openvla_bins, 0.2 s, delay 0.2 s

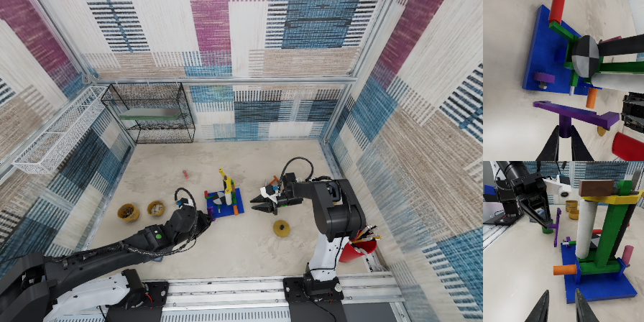R 50 181 755, -98 18 6, -10 -77 63, 25. L -126 230 724, 46 -1 89, 65 -68 -35, 11. Camera 794, -1 -62 -78

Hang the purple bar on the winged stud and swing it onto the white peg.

128 128 128 128 128 128 72 127 125 132 130 126 130 0
